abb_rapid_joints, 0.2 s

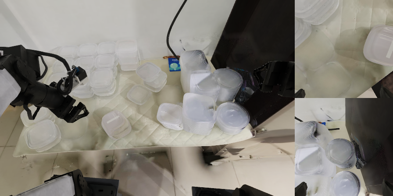R joints -18 53 65 -49 -16 -10, 278 -271 297, 82 2 -58, 2 -100 -2, 92. L joints 23 73 57 -61 18 55, 249 286 139, 34 -17 -93, -54 -84 -4, 91. Camera 1 14 568, 57 6 -82, 8 -100 -2
T_ROB_R: MoveAbsJ [-18.4,53.1,64.6,-48.9,-15.6,-10.3], vmax, fine, tool0;
T_ROB_R: g_MoveTo 91.8;
T_ROB_L: MoveAbsJ [23.4,72.5,57.1,-60.8,17.7,54.9], vmax, fine, tool0;
T_ROB_L: g_MoveTo 90.9;

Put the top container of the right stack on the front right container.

T_ROB_L: MoveAbsJ [15.0,74.5,60.5,-58.9,13.6,42.2], vmax, fine, tool0;
T_ROB_L: g_MoveTo 91.8;
